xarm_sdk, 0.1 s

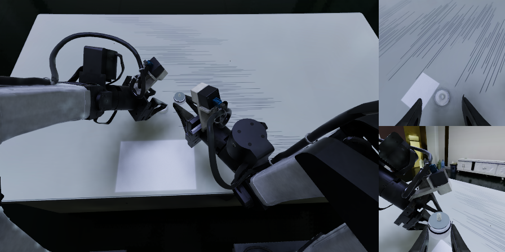R 344 -7 143, 78 62 -2, 62 -78 -1, 26. L 415 60 61, 41 -64 -65, -84 -54 0, 50. Camera 64 0 561, 47 -4 -88, -5 -100 3
right.set_servo_cartesian([344.4, -6.7, 143.3, -164.3, -88.6, 22.7])
right.set_gripper_position(241)
left.set_servo_cartesian([415.2, 60.4, 61.1, 179.7, -49.2, -56.9])
left.set_gripper_position(465)

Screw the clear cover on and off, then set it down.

right.set_servo_cartesian([344.2, -6.4, 143.3, -165.7, -88.5, 24.1])
right.set_gripper_position(0)
left.set_servo_cartesian([411.9, 59.3, 55.1, 179.3, -49.5, -58.2])
left.set_gripper_position(462)
